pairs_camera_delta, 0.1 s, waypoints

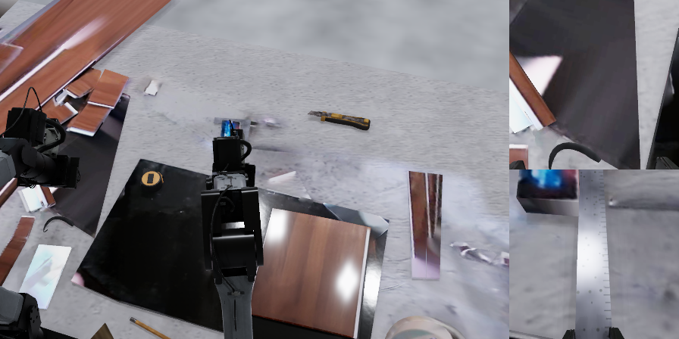R -44 10 1258, 8 -9 99, 100 7 -7, 22. L -444 16 1124, 1 18 98, 100 4 -1, 82. Camera 1035, 0 -61 -79

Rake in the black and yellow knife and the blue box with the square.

R: position x=-30 y=+19 z=-31 rotation rx=+0.9 ry=-0.8 rz=-0.3 grip=-22 | L: position x=+0 y=+0 z=+0 rotation rx=+0.0 ry=+0.2 rz=+0.1 grip=+1
